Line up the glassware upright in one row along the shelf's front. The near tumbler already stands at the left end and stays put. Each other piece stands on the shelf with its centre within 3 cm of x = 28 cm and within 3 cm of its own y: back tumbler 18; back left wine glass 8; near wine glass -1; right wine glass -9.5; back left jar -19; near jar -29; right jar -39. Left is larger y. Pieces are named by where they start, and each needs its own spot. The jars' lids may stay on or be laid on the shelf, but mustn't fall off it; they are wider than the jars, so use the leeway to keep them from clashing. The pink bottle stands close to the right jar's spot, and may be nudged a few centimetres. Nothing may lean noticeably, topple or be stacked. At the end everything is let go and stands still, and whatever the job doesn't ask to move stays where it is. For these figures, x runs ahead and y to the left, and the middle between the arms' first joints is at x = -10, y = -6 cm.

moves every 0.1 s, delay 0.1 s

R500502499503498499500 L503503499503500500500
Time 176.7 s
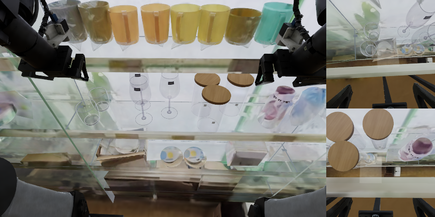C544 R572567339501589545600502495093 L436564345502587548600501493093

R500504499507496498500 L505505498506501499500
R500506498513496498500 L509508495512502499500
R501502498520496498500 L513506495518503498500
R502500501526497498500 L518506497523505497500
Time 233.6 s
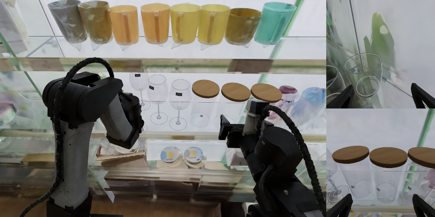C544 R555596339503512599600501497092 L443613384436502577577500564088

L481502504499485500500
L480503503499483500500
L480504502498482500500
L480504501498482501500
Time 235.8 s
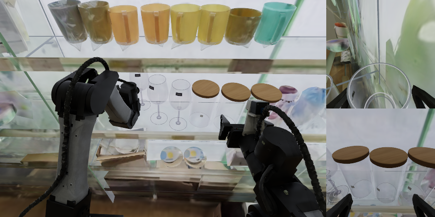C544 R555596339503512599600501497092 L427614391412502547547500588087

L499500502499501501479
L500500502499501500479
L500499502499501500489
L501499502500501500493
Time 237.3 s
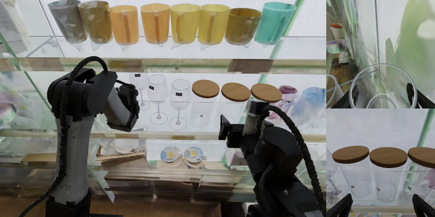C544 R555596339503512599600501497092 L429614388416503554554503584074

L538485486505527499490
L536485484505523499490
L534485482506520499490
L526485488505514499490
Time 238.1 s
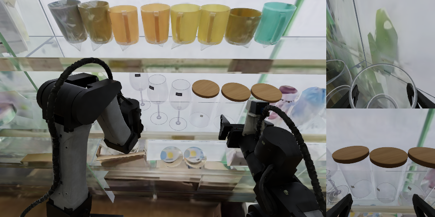C544 R555596339503512599600501497092 L444614378438504578578504562074

L503486484506497498490
L499486485507495497490
L498486485506495497490
L497486485506495497490
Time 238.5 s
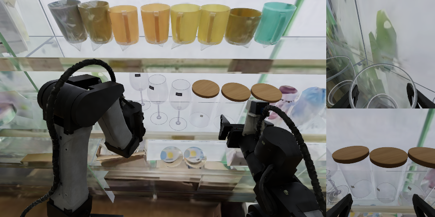C544 R555596339503512599600501497092 L446614375437504578578505563074

L497486485506495497490
L497486486506495497490
L498486489506496497490
L499486491506497497490
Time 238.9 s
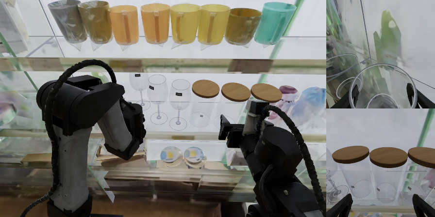C544 R555596339503512599600501497092 L445614372435504576576506565074

L499486493507498497490
L500486494507498497490
L500486495507499497490
L501486495507499497490
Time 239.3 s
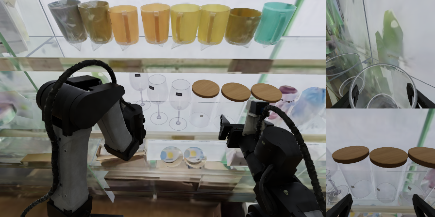C544 R555596339503512599600501497092 L445614371434504575575505566074

L501486496506499497490
L500488498505499497490
L500492500503499498490
hold
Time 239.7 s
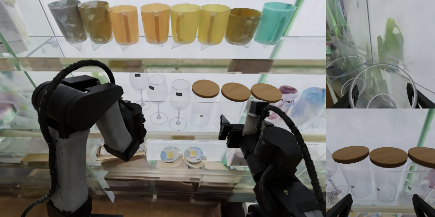C544 R555596339503512599600501497092 L445611370433502574574500567074

hold
L500502501
L501502501
L501502501
L501502501
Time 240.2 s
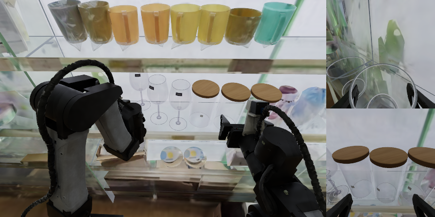C544 R555596339503512599600501497092 L445610370432501574574499568074

L501502501
L501502501
hold
hold
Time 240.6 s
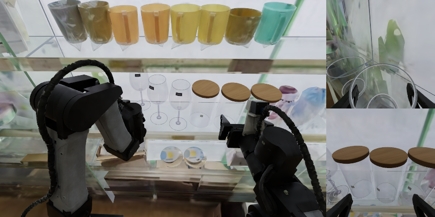C544 R555596339503512599600501497092 L445610370432502574574499568074

hold
hold
L500504501
L499508502499501501490
L499511502
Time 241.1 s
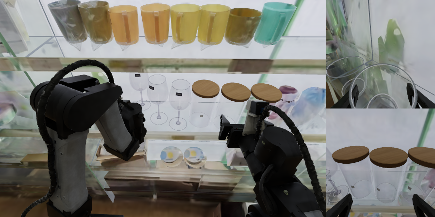C544 R555596339503512599600501497092 L445611370432502574574500568074

L498512501
L498510501
L498508501500500501490
L499505501
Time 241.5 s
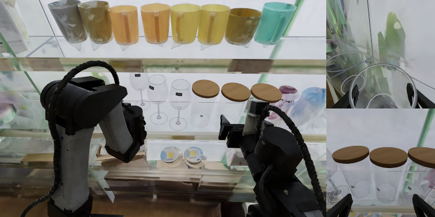C544 R555596339503512599600501497092 L445614370432502574574501568074

L499504501
L498504500498501501514
L498504500498500501513
L498504500498501502510
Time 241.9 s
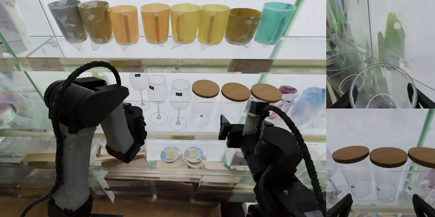C544 R555596339503512599600501497092 L445614370432502574574500568081

L498504500498501502500
L498504500497501502500
L498506499497500502500
L502505495497500502500
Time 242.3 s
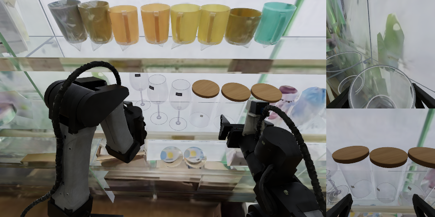C544 R555596339503512599600501497092 L445614370433501574574499567086

L506503491498500501500
L510502486
L514500483
L517496476500501499500
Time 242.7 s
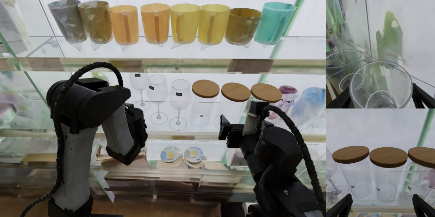C544 R555596339503512599600501497092 L447615369434502575575502566086

L518492470499503497500
L513485464498509495500
L507481462497513493500
L499484469495517494500
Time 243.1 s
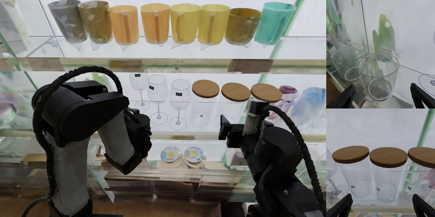C544 R555596339503512599600501497092 L453612360441505581581502559086

L497491478492521495500
L496496486490525498500
L495499490489527499500
L496501494488529501500
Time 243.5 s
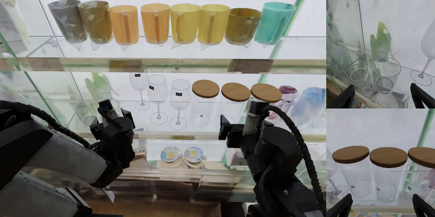C544 R555596339503512599600501497092 L449603351460510591591495541086

L499504495487531503500
L502508496486533505505
L505513496485535505505
L509516498484537505500
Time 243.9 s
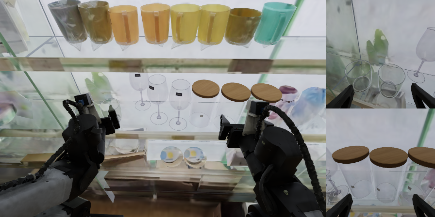C544 R555596339503512599600501497092 L442598350478512597597496523089

L513513499485539504500
L519504503489540502500
L523494505494541501500
L529491510498541501500
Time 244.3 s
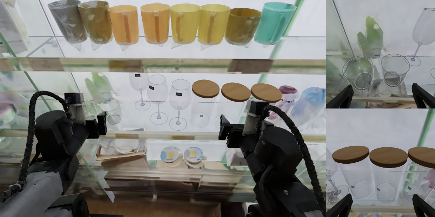C544 R555596339503512599600501497092 L438602351502526596600500498090

L531488514501540500500
L534486521505538500500
L535483526508535501500
L532478530512530501500
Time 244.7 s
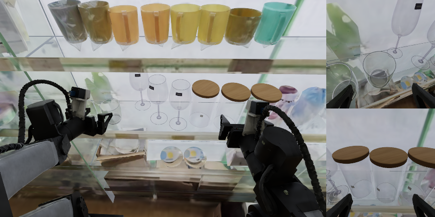C544 R555596339503512599600501497092 L444606357536534587593494464090

L530476532513527501500
L529476533514524499500
L528476533514522498500
L521479522513516498500
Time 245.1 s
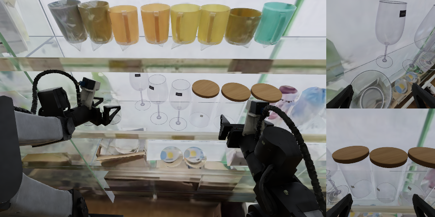C544 R555596339503512599600501497092 L451605367557529577581494442090

L519479520512514498500
L518479518512512497500
L518481521510511496500
L516483517509510496500
